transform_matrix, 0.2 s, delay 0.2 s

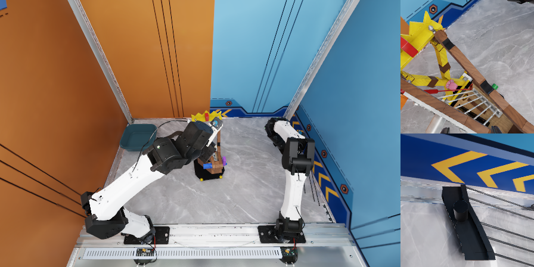R 372 -459 87, -29 -72 -64, -94 7 35, 48. L 253 25 375, 69 -41 -59, -64 -73 -25, 32. Camera -129 51 876, 64 1 -76, 0 -100 -1
right matrix: 0.205 -0.935 -0.288 0.372 -0.695 0.068 -0.716 -0.459 0.690 0.347 -0.636 0.087; gripper: 0.048
left matrix: 0.329 -0.643 0.692 0.253 -0.551 -0.726 -0.412 0.025 0.767 -0.245 -0.593 0.375; gripper: 0.032

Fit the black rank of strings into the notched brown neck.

right matrix: 0.194 -0.938 -0.287 0.374 -0.759 0.042 -0.650 -0.480 0.622 0.344 -0.704 0.080
left matrix: 0.330 -0.642 0.692 0.253 -0.551 -0.726 -0.411 0.025 0.766 -0.246 -0.593 0.375
